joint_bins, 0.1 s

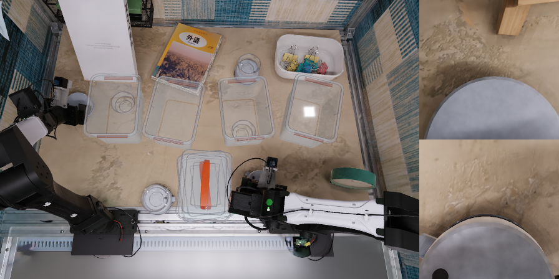R joints 79 68 28 -51 30 91, 111 -178 37, 47 -10 -88, -20 -98 0, 82. L joints 31 101 48 -2 27 32, 377 441 34, 65 -12 -75, -18 -98 0, 83. Camera 1 3 877, 30 -2 -96, 0 -100 3

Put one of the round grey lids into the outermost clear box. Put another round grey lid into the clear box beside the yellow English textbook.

129 126 132 119 129 130 221 128 124 129 124 127 127 225
